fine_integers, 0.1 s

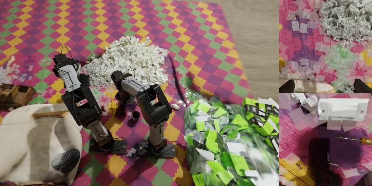R 254 64 45, 4 4 -100, -41 -91 -5, 10. L 309 329 131, 31 4 -95, 17 -99 2, 88. Camera -179 -30 907, 51 1 -86, 7 -100 2
25378,6370,4470,-30294,6448,-540,993,30911,32906,13071,-30787,-2623,-4994,8804

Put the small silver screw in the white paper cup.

25784,6470,3683,-30426,6064,-543,960,30928,32906,13075,-30772,-2612,-4992,8792
